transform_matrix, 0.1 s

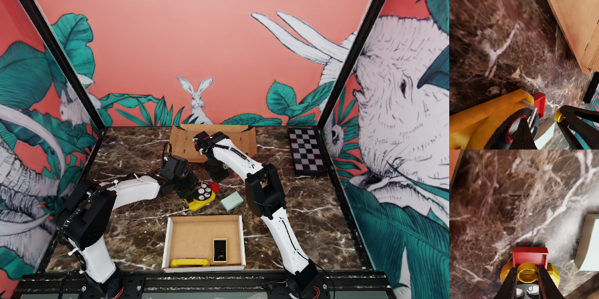R 386 -36 58, 5 -3 -100, -83 -55 -2, 21. L 366 45 49, 43 -48 -76, 43 -63 64, 0. Camera -126 -58 870, 64 -1 -77, -1 -100 0
right matrix: 0.552 -0.832 0.051 0.386 -0.832 -0.554 -0.035 -0.036 0.057 -0.023 -0.998 0.058; gripper: 0.021
left matrix: 0.794 0.431 0.429 0.366 0.604 -0.633 -0.484 0.045 0.063 0.643 -0.763 0.049; gripper: 0.000

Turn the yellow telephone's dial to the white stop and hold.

right matrix: 0.553 -0.833 0.030 0.377 -0.832 -0.553 -0.038 -0.027 0.049 -0.004 -0.999 0.042; gripper: 0.015
left matrix: 0.794 0.429 0.430 0.366 0.604 -0.632 -0.484 0.045 0.064 0.645 -0.762 0.049
